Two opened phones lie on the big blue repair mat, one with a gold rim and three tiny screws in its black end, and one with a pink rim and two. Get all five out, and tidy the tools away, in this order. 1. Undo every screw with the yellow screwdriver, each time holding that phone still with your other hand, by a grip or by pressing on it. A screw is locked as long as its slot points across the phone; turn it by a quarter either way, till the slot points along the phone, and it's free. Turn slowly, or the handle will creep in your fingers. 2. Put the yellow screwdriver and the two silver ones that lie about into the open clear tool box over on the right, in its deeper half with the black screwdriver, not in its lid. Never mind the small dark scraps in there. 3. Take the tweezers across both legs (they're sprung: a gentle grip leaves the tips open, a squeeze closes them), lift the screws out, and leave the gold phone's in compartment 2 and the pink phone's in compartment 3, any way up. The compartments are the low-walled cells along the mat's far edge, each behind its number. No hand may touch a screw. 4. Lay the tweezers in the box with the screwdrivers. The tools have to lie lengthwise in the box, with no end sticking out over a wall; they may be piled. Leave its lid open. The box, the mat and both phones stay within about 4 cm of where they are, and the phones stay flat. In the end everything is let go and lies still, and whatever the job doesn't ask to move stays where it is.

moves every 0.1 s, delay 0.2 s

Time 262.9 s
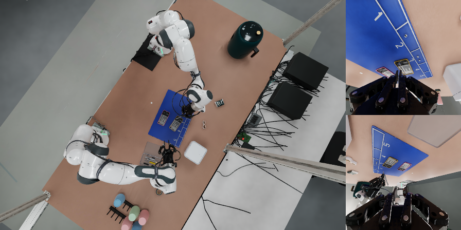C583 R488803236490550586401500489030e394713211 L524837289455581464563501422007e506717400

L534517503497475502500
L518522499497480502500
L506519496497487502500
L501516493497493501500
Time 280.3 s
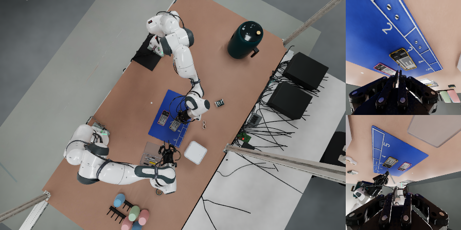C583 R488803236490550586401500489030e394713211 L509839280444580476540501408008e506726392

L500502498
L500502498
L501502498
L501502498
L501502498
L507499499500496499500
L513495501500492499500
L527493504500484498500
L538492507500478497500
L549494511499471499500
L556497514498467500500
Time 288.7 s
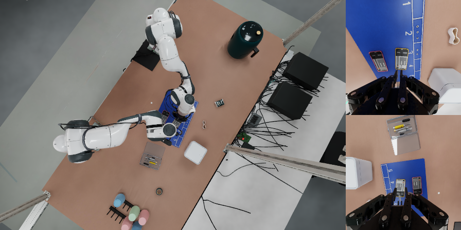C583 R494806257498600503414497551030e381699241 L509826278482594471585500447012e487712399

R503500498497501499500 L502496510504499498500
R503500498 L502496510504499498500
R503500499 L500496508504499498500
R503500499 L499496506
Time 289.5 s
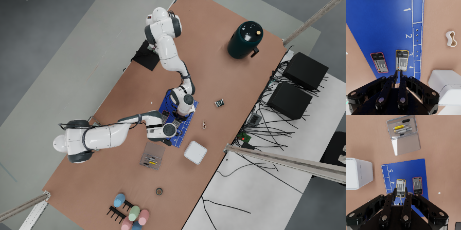C583 R495806256499600502414498552030e381699241 L510825280484595474585500447012e486711399

R503500500 L500500502
R503500500
R503500499
R502500499
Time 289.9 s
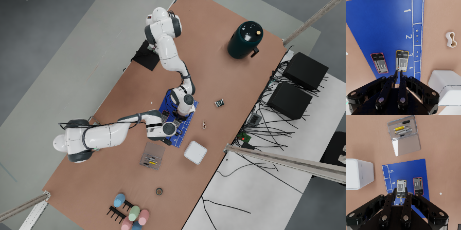C583 R495806256499600500415499552030e381699241 L510825280484595474585500448012e486711400

hold
hold
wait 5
R503504504
R505507507
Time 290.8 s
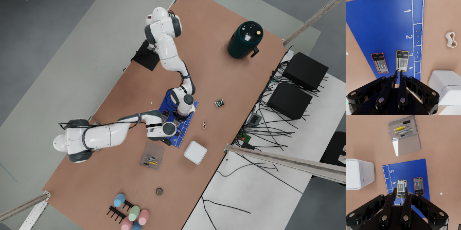C583 R495806256500600500415500553030e381699241 L510825281484595474585500448012e486711400

R508512512
R511516516
R513519518
R514520519
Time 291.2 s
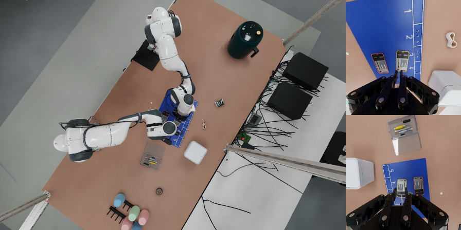C583 R496807257500600500415500552030e382700242 L510825281484595474585500448012e486711400

R512516515
R510512511
R508508507
R506505506
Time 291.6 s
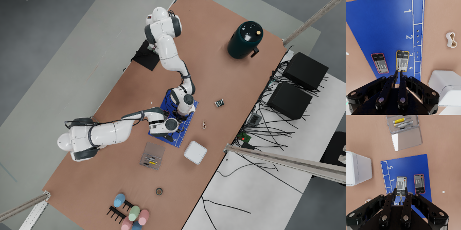C583 R499812262499600500415500552030e386702244 L510825281484595474585500448012e486711400

R505505506
R505505506
R504505505
R504505504
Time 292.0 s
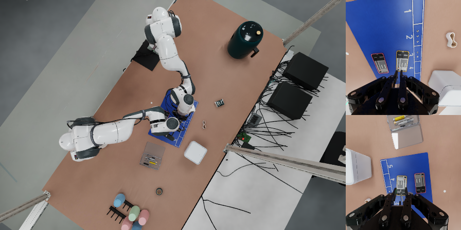C583 R500813263500600500415500552030e388704244 L510825281484595474585500448012e486711400

R503504503
R503503503
R502503502
R502503502
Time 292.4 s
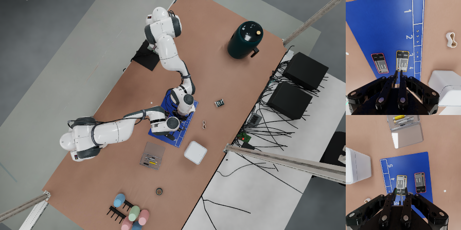C583 R500814264499600500415500552030e388704245 L510825281484595474585500448012e486711400

R502503502
R502503502
R502503502
R502503502
R502503502
R502503502
R502502501
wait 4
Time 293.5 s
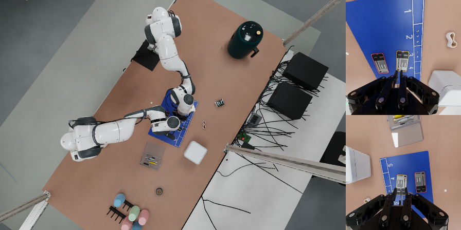C583 R501814265499600500415500552030e389705245 L510825281484595474585500448012e486711400

hold
hold
hold
hold
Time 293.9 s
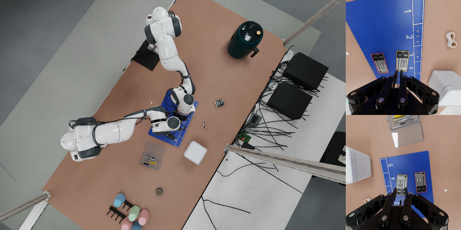C583 R501814265500600500415500553030e389705244 L510825281484595474585500448012e486711400

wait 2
R498500500500500500470
R498500500500500500470
R498500500500500500471
R498500500500500500487
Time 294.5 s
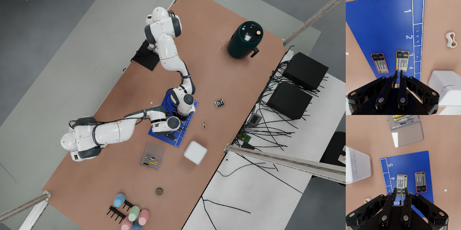C583 R501814265499600500415500552014e389705244 L510825281484595474585500448012e486711400

hold
hold
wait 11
L500500500499500500523
L500500500499500500523
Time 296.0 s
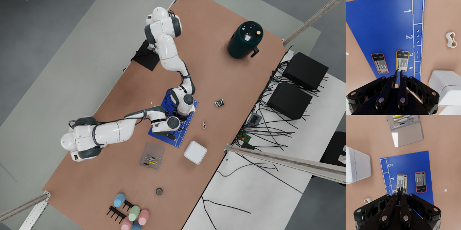C583 R501814265500600500415500552003e389705244 L510825281484595474585500447012e486711400

L501500500499500500523
R501498500 L500500501500500501511
R502497500
R502497500
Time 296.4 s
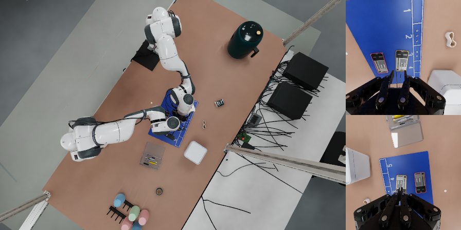C583 R500815265499600500415499552003e389705244 L510825280485595474585499448036e486711400

R502497500
R502498500
R502498500
R502499500
R502499500
L502495507
L505490512
L512478523
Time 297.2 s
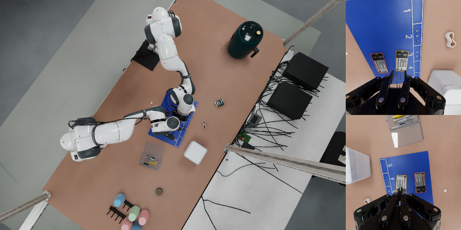C583 R500814265499600500415500552003e389704244 L510825281485595474585499448035e486710400

L518468533
R497500492 L526457545
R493501483 L530451554
R486504469501496501497 L530452556
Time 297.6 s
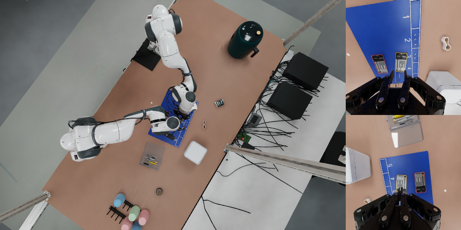C583 R500814265499600500415500552003e389704244 L514821284485595473586499449035e487708404

R478506457501491503497 L527455554
R472507450504480506497 L521464545
R469506448506471509497 L516472537
R467506450508465511497 L511481528
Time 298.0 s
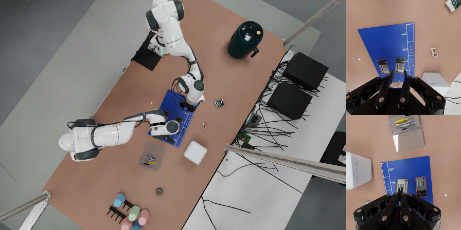C583 R497816254497600499411498546003e387703241 L526806299484595473586500449035e489698417

R467505456511463512497 L508487521
R468505461513463512497 L504492514
R469505463515463512497 L502496509
R471505463516463512497 L501497506
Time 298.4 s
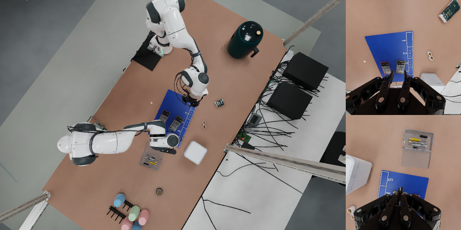C583 R490817237488599500402488516003e386702236 L529801305483595472586500449035e490695423

R473506463518463511497 L501498505
R477507464519464511497 L501498505
R480509464520464511497 L501497505
R482510463522464510497 L501497505
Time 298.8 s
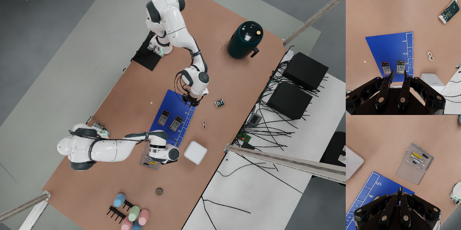C583 R479818222475597504406476476003e387703230 L529801306483595473586501449035e490694424

R483511462523464510497 L501497505
R484511460523465509497 L501497505
R484511458524465509497 L501497505
R483512456524466508497 L501497504
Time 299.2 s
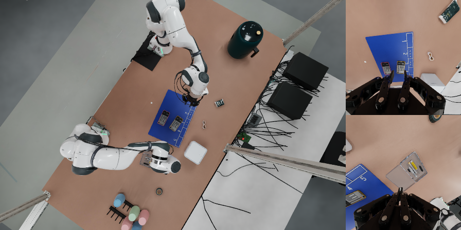C583 R471820208462592510424475440003e390706224 L529801306483595473586501449035e490694424

R483514455525466508497 L500497503
R487521462523469507497 L500498502
R490528469522473506497
R497536483516481505497
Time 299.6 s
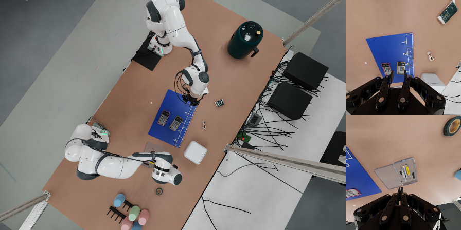C583 R463822194451586515450487414003e394712216 L529800307484595474585500448035e490694425

R501541493510489503497
R504536499506494502497
R505529502504496501497
R506518501504496500497
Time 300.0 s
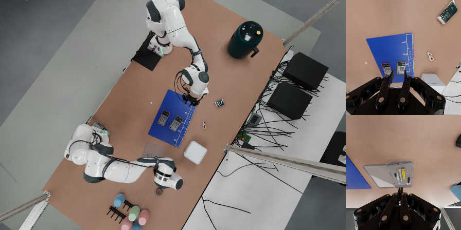C583 R460831187445582518466497406003e399719211 L529800307484595474585500448035e490694425

R507510500503496499497
R507506499503497499497
R506505499503497499497
R505506499503497500497
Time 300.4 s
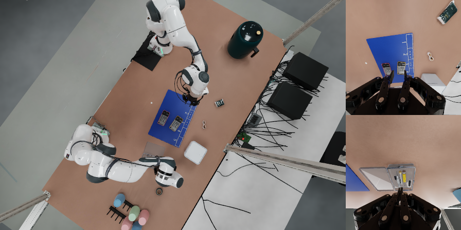C583 R460836188444581518467497406003e401722210 L529800307484595474585500448035e490694425

R504506500503497500497
R504506500503497500497
R504506500503497500497
R504506500503497500497
R504506500503497500497
R503506500502498500497
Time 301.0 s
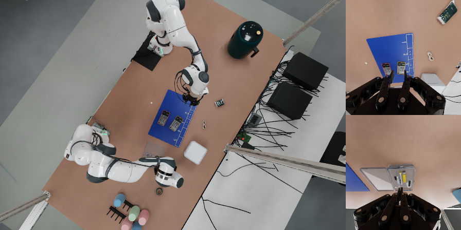C583 R460836188444581517467498406003e401722210 L529800307484595474585500448035e490694425

R502505500
R500502500
hold
hold
